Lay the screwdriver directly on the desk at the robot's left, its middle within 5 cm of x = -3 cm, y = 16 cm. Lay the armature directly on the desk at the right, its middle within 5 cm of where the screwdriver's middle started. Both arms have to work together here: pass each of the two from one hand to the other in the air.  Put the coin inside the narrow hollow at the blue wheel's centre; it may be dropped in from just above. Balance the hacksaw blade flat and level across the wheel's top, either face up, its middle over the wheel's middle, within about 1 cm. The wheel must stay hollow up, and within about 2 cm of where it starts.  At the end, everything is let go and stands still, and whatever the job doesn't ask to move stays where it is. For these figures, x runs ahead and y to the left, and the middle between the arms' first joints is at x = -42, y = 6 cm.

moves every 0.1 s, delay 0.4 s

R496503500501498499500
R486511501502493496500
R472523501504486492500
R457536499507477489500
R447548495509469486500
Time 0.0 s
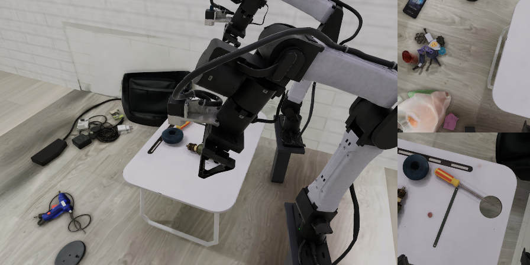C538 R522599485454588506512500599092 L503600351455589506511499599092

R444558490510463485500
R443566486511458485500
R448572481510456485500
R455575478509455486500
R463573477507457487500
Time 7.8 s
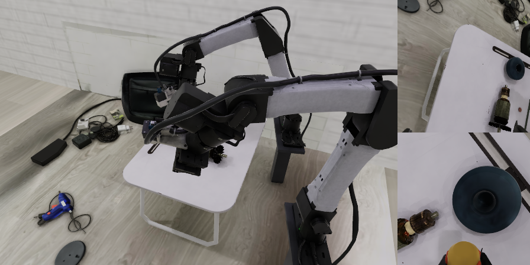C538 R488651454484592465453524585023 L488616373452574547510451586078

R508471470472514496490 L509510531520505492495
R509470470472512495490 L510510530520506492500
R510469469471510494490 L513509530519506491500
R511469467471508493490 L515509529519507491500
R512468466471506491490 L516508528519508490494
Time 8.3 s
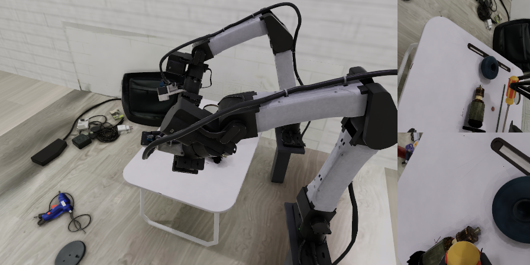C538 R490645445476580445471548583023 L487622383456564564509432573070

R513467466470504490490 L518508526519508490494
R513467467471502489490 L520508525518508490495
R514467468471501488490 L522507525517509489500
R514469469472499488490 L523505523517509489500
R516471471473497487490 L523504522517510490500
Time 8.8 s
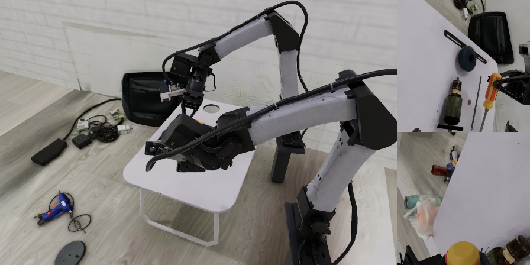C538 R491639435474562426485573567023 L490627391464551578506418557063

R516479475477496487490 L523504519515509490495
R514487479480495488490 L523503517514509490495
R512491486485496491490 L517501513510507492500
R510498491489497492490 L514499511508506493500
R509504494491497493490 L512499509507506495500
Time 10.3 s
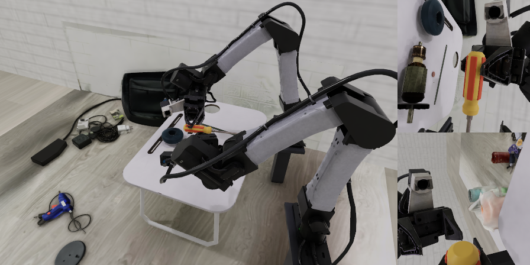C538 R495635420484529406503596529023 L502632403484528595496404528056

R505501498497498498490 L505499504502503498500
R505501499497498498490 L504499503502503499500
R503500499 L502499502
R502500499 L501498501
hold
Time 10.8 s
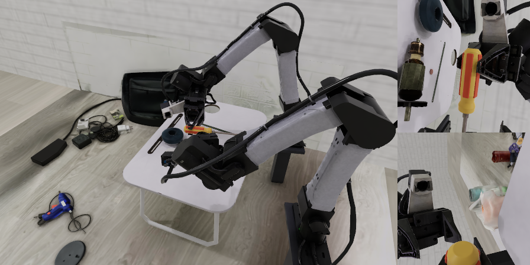C538 R496636419485528405504596528023 L503632403486527595494404527056

hold
hold
hold
L500501510500503501500
L502503520500507502500
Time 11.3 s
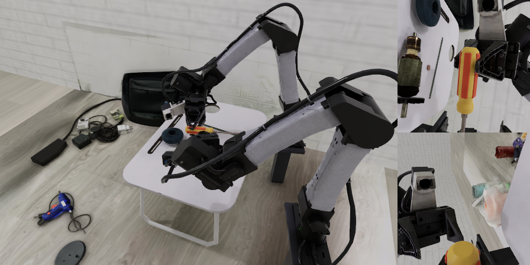C538 R497636419487526404505596526023 L504632404489526596493403525056

L503505532500511501500
L501504537500513502500
L497499526500509503500
L496498521500508504500
L496498521501509504500
L497498520501508504500
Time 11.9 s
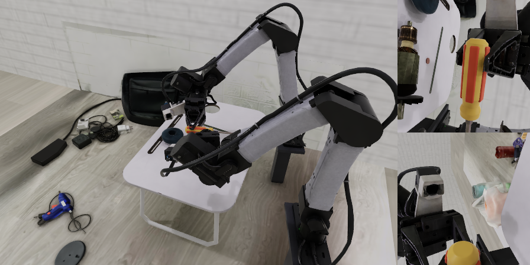C538 R497636419487526404505597526023 L507635411499526597495404526056

L497498514501506504500
L496495507501503503500
L495494504501501503500
L495494502501500503500
L495495502
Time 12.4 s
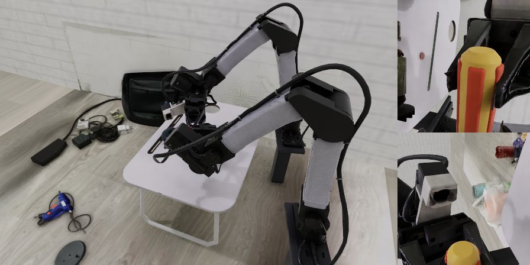C538 R497636419487526404505597526023 L508638421512526596498404527056

L495495501
L495495501
L495495501501500502460
L496496501501500502460
L498498500501500501467
L498500500500500501477
L498500500500500500477
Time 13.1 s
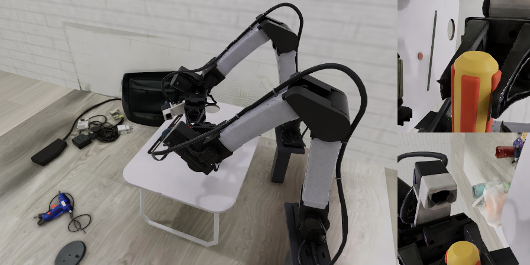C538 R497636419487526404505597526023 L508637422513526596500404527045

L498500500500500500477
R500499500500500500531
R501499500500500500531
R501499500500500500524
hold
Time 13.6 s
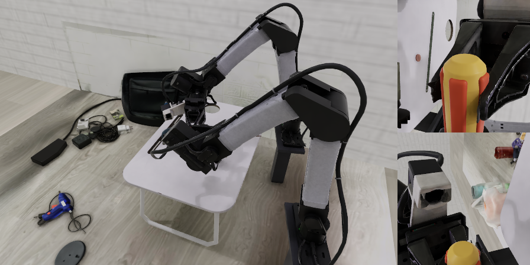C538 R496636419486527405505596526023 L507636422513526596501403526024

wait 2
R501497508500503500500 L498500494498500501490
R502495517500507500500 L495500488496500501490
R501492527500511501500 L489502486493500504490
R498486534499514502500 L483505484490500508490
R496485539499516503500 L479510485486501510490
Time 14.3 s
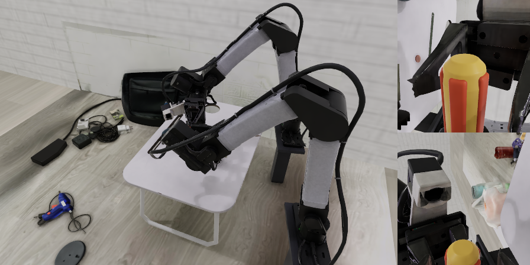C538 R497636419486527405505596526053 L507636422514526596500403526024

R497489540498517501500 L476514485483502512490
R497493539498517500505 L473517486480503512490
R496495538497516500505 L473520486477503512490
R497496536497515500506 L472523486476502511490
R499497535496514499500 L474524485475502509490
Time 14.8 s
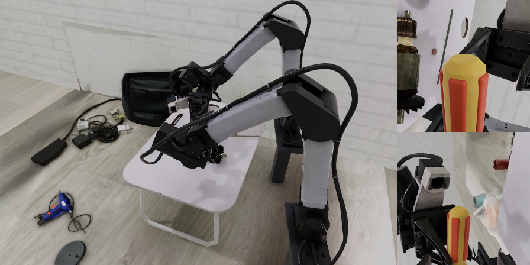C538 R497635429473524407507597523053 L504637418516539591496408540024

R501495534496514500500 L475525485474502507490
R503494534495513501500 L476525485473502507490
R505493533495513501505 L477524487473502507490
R507494532495512500505 L479524488473502506490
R508493530495512500505 L478524487473502506490
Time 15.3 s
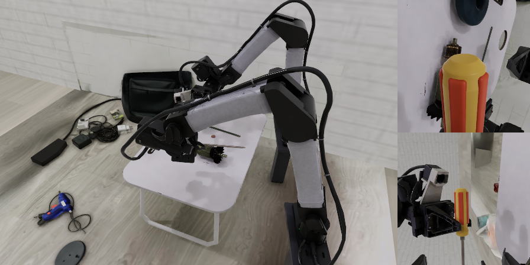C538 R496636443455520413509598518060 L494643413514564576506423564024

R508492529496512501500 L478524485472502506490
R508493525496510500500 L478523484472502506490
R508494522496509500500 L477522484472502506490
R505494515498506501500 L484517487479501505490
R504494512498505500500 L486516488481500504490
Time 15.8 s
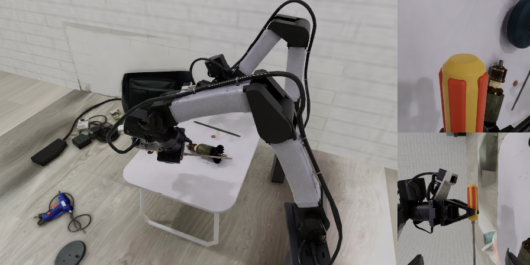C538 R499636455441513420507599511066 L484651409510585551513448584024

R503493510500505501500 L488514488482500504490
R502492511500505502500 L487513490482500504490
R501492509501504503500 L492511492486499502490
R500494508501503502500 L493510492487499502490
R500495506501503501500 L493509492488499502490
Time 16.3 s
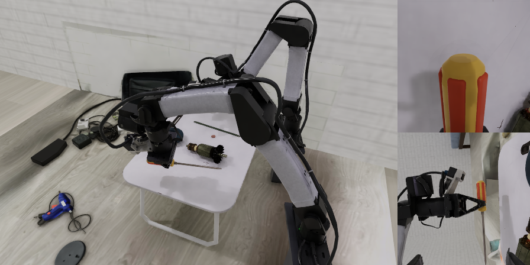C538 R501636461435511424509599506067 L477657405506596527518473595024

R499494506501503502500 L493509493488499502490
R499494506501503502500 L494509493489499502490
R499495507501503502500 L494509493489498502490
R499496506501503501500 L494509493489498502490
R499497504 L496507494490498501490
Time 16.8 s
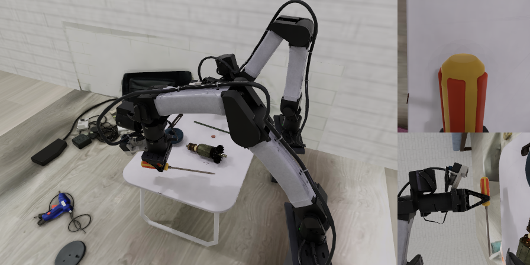C538 R502635462434510425509599505067 L473659404504599514520486597024

R499498502 L499506496492498501490
R499501502 L500505497494498501490
R499502502 L500504497495498501490
R499502501 L501504497496498500490
L501504497496498500490
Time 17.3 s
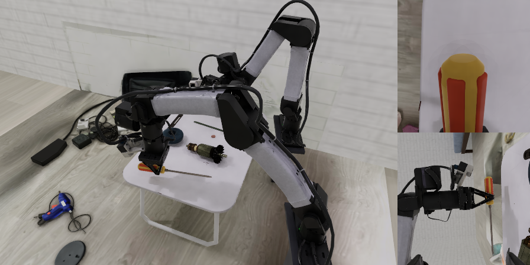C538 R502634463433509426507600506067 L471661402502600505521495598024

L501503498497498500490
L501502499
hold
hold
hold
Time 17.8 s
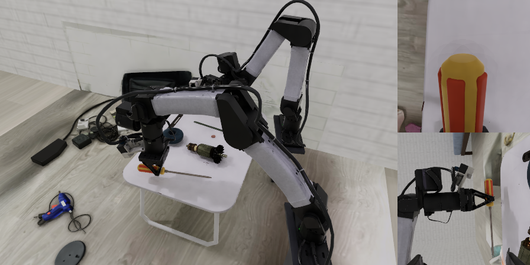C538 R502634463432509427507600506067 L470662402501600502520498598024

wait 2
L501508500
L503516500
L505523498
L509525497
L507518498
L506513498
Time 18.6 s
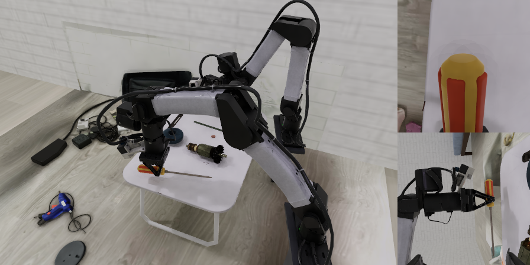C538 R502634463432509427507600506067 L470663402500600501519499598024

L505509499
L506507498
L505506498
L505505498
L504504499
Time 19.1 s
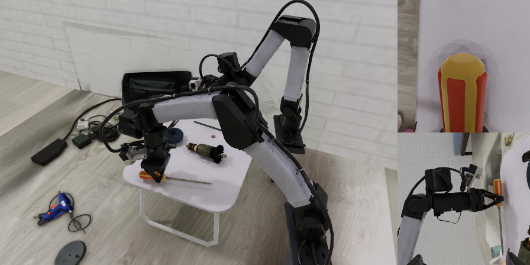C538 R502634463432509427507600506067 L471669401501600501519499598024

L504504499
L504502499500501499518
L502500500500501500518
L501499500500501500514
L500498501
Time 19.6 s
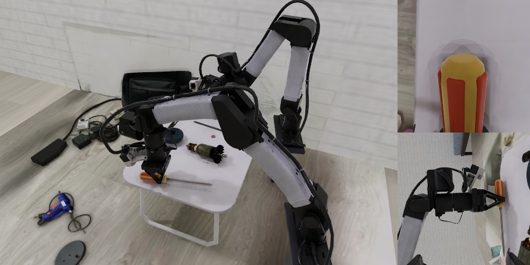C538 R502634463432509427507600506067 L471671401502600500519499598024

L500498500
L500498500
L500490500
L500482500
L502473506
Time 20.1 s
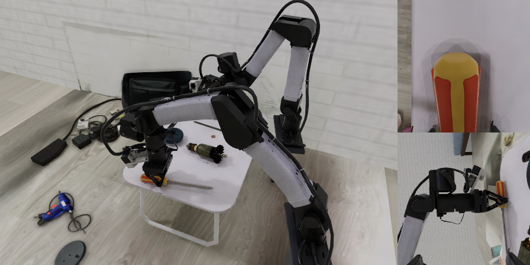C538 R502634463432509427507600506067 L472671401502600500519500598040

L499464513502502504500
L505460524503505505506
L511458531503507505506
L517462536503508506510
L518467537504508506508
L521473535503507505500
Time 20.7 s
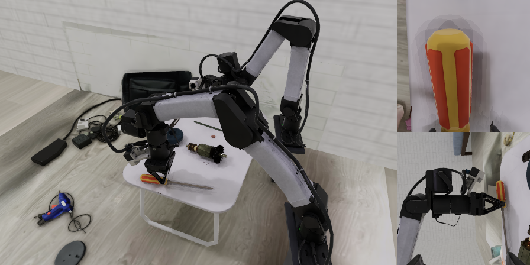C538 R502634463432509427507600506067 L475668402506600498521501598041

L524478531502507503508
L527481529502507502508
L529482528502507502500
L521484519502504502500
L522488518502504501506
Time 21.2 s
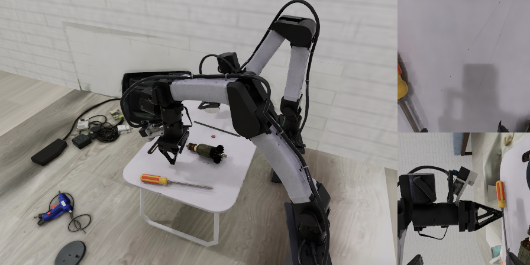C538 R502634463432509427507600506067 L484660417503600499535500594054

L522491516501503501506
L524491516501504500500
L519490514501503501500
L515491511502502502500
L512492508502501502500
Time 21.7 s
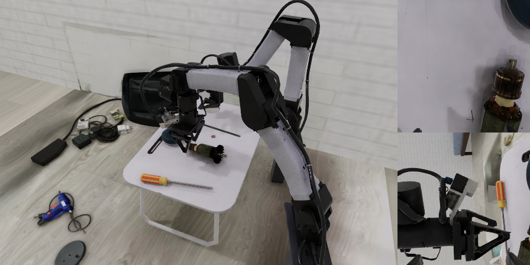C538 R502634463432509427507600506067 L495657427503600499545500589064

L510492507
L508492507502501501500
L506492506
L504492504
L503494504502500502505
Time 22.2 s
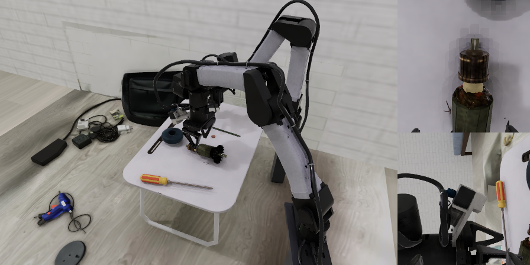C538 R502634463432509427507600506067 L503658432503600498551500586065

L504496504502500502505
L504497504
L502494502
L500492501502499502500
L498490501502498502500
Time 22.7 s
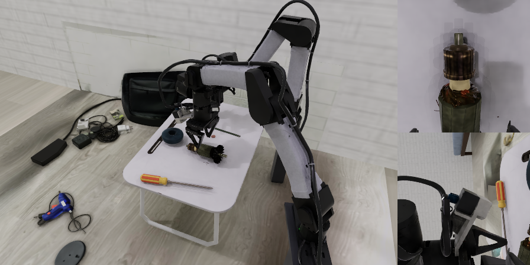C538 R502634463432509427507600506067 L506659434503600497553500585068

L498490501502498502500
L498489501503498502500
L498490501502499502500
L499491500
L499495500
L499498500
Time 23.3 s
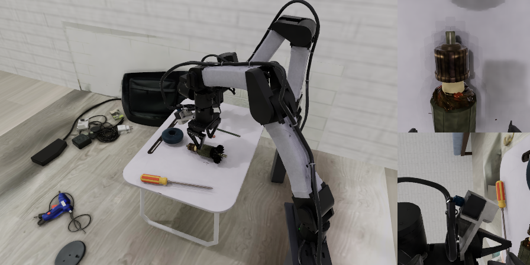C538 R502634463432509427507600506067 L507660435503600497553501585069

hold
hold
L498507498
L497515497
L497523495
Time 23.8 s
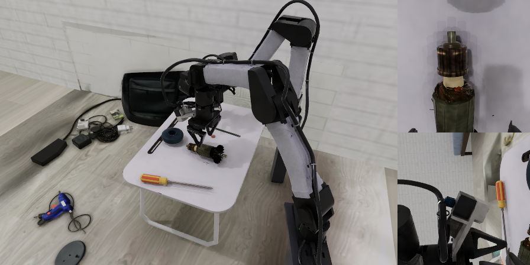C538 R502634463432509427507600506067 L507658435502600499553500585069

L498524493
L498522494499500499500
L499515494
L499514494
L498514494
L497514494
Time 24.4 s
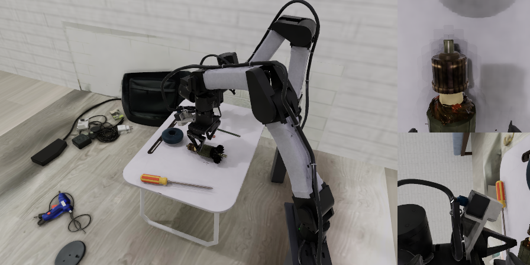C538 R502634463432509427507600506067 L506664435501600500553499585069

L497515494
L497515494
L497516493
L498516493498499498500
L498515493498499498500
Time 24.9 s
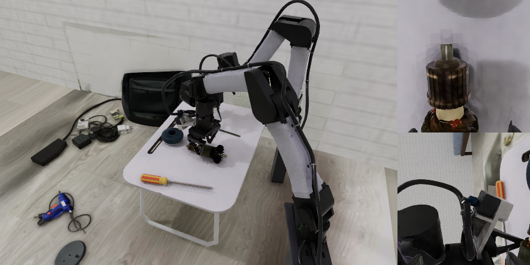C538 R502634463432509427507600506067 L506667435500600501553499585069

L497513493498499498500
L498512493498500498500
L498512493498500498500
L498512493498499498500
L497511493498499498500
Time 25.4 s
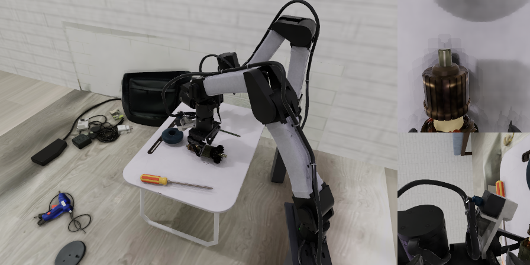C538 R502634463432509427507600506067 L506669435500600501553499585069

L498510494498500498500
L499509496
L501509498498501498500
L502508499
L501504499
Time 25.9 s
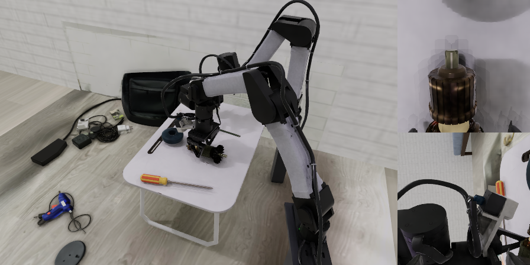C538 R502634463432509427507600506067 L506669434500600501552499586069

hold
hold
hold
L500499500500500500460
L500499500500500500460
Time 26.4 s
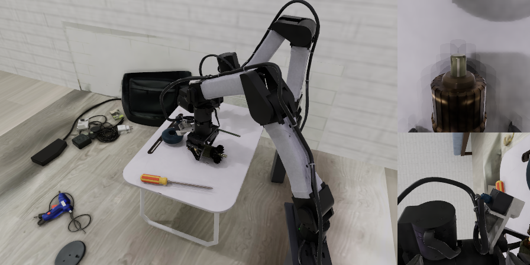C538 R502634463432509427507600506067 L506672434502600499552500585069

L500499500500500500460
L501499501500500500460
L501500501500500499460
L500500501500500500460
R500500496500498500500 L500495502
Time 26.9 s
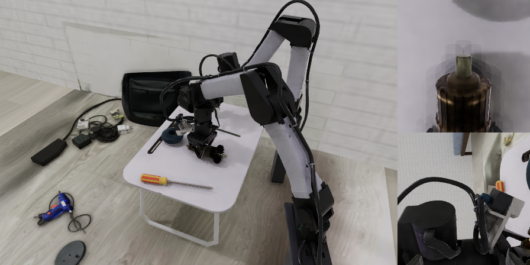C538 R502634463432509427507600506067 L505672433501600499552500585043

R501500493 L500491501
R501499492500497501500 L499484502
R501499491501497501500 L499477502
R501499489500496501500 L497468505503499501490
R501499489501496501500 L493461509507498503490
R501499487501496501500 L490457511511495505490
R501499487501495501500 L490455511514493505490
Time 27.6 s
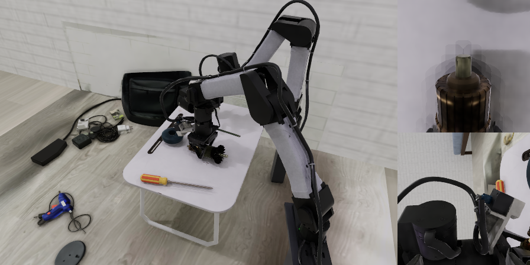C538 R502634463432509427508600506067 L507672432503600497552501585043

R502498486501495501500 L490453509518489505490
R502498486501495502500 L491450509523486505490
R502497485501495503500 L494450507525484504490
R502497485501495503500 L497453505526483503490
R503498483501494501500 L499458505527483501490
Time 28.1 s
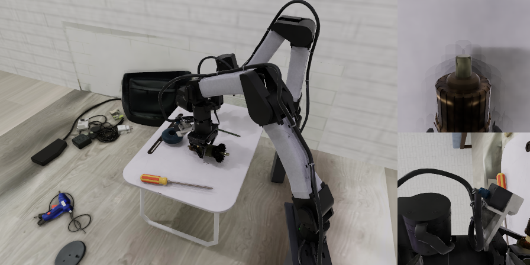C538 R502634459436510424509599506067 L507669431507600497550500587043

R503499483500494500500 L500459505527483500490
R503498482501494502500 L501458506528483499490
R503496482501494503500 L500457508529484499490
R504496481501493503500 L501455508530485499490
R504497481501494502500 L501455508530486498490
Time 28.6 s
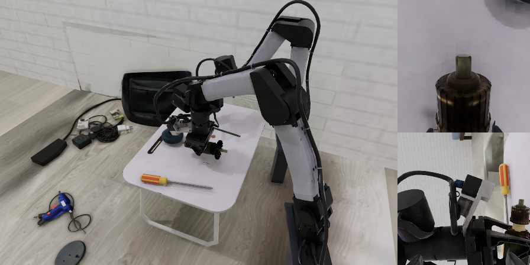C538 R503635454440510420508599506067 L503664430502598521533480592043

R504497482501494502500 L501454508531488498490
R504497483501494502500 L501453509532489498490
R504497484501494502500 L502452509533490498490
R503497484501494502500 L503452509533492497490
R503496485501495503500 L503451508534494497490
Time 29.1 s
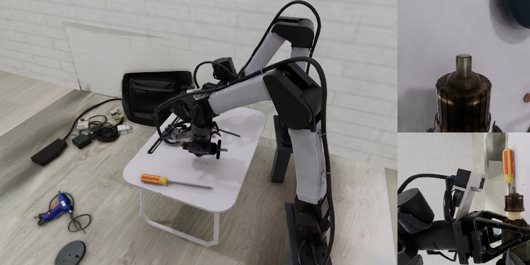C538 R504635447447510416508599507067 L502661428496589545513456589043

R503495485501495503500 L503450508535496497490
R502495486501495503500 L504449507535499497490
R502495487501496503500 L505447507535501497490
R501495489501496503500 L506446506535504497490
R501495490501496503500 L508445505535507497490
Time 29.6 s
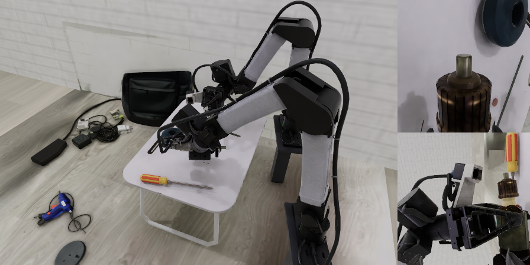C538 R506635441453510413508599507067 L499658426487571569500431572043

R501495491501497503500 L509447504532510498490
R500495491501497503500 L511453503528512497490
R500495492501497504500 L513462503523513496490
R499495493501498504500 L514469502520514495490
R499495494501498503500 L513472501518514496490
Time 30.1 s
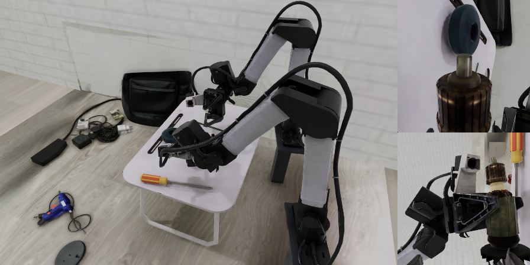C538 R507635437457510410508599508067 L496651425481543588496410543043

R499495494500498503500 L512473500515513497490
R499496494500498503500 L512474500513512498490
R500496493500498502500 L512475500512512499490
R501498494 L511477500509510499490
R500497496 L511481500506508498490
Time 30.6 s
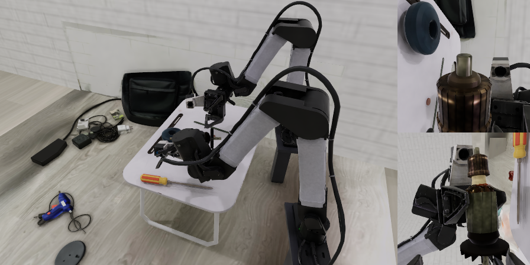C538 R508635435459510409507599508067 L495644425488521597498402521043

R500497497 L509481501505507500490
R499497497 L508481501505506501490
R499497497 L507482501504506502490
R499497497 L507482500504505502490
R499497498 L505483500503504503490
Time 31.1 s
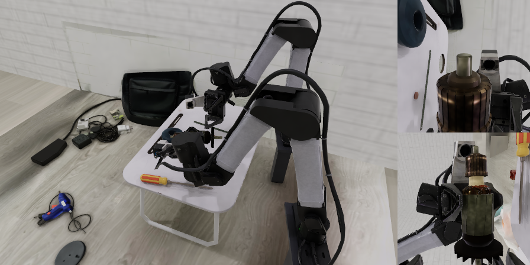C538 R508635434460510409506600508067 L496642425494513599497401513043

R499497499 L503484500503503503490
R498497499 L501486500502502503490
R498497500 L500487500501501503490
R498498500 L498489501501500504490
R498498501 L497493501501499503490
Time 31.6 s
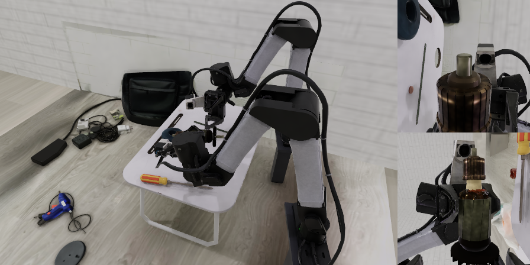C538 R508635434461510409506600508067 L498640425498511599495401510043

R498498501 L496497501
R498498501 L497499501
R498498501 L497499501
R498498501 L497499501
R499498501 L497499501
